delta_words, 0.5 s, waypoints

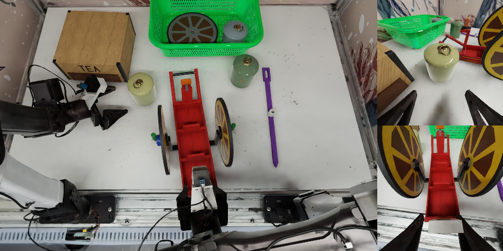R 23 583 46, -9 70 71, 99 2 11, 55. L -222 646 316, 81 39 45, 50 -3 -87, 86. Camera 700, 0 94 34, 100 0 0

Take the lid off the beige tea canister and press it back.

R right 5 up 37 near 4 ccw 1 tipright 2 open 1 L right 0 tipaway 0 open 1
